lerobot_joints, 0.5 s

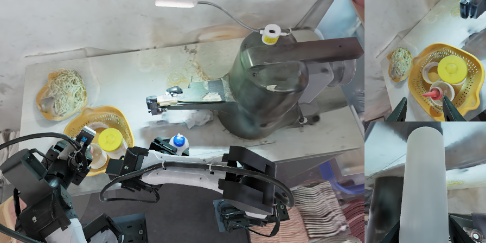R joints 68 105 78 -82 46 -65, 212 -14 129, 57 -47 -67, 63 78 -2, 57. L joints 28 40 46 -51 31 62, 227 242 215, 78 -17 -61, -51 -73 -45, 44. Camera -18 17 874, 38 -7 -92, -16 -99 1
{"right_j1.pos": 68.4, "right_j2.pos": 105.0, "right_j3.pos": 77.5, "right_j4.pos": -81.8, "right_j5.pos": 45.7, "right_j6.pos": -65.0, "right_grip.pos": 62, "left_j1.pos": 27.8, "left_j2.pos": 40.5, "left_j3.pos": 45.6, "left_j4.pos": -50.9, "left_j5.pos": 31.3, "left_j6.pos": 61.9, "left_grip.pos": 48}

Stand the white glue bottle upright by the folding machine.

{"right_j1.pos": 69.0, "right_j2.pos": 105.5, "right_j3.pos": 75.4, "right_j4.pos": -79.9, "right_j5.pos": 48.2, "right_j6.pos": -64.0, "right_grip.pos": 17, "left_j1.pos": 27.8, "left_j2.pos": 40.5, "left_j3.pos": 45.6, "left_j4.pos": -50.9, "left_j5.pos": 31.3, "left_j6.pos": 61.9, "left_grip.pos": 50}
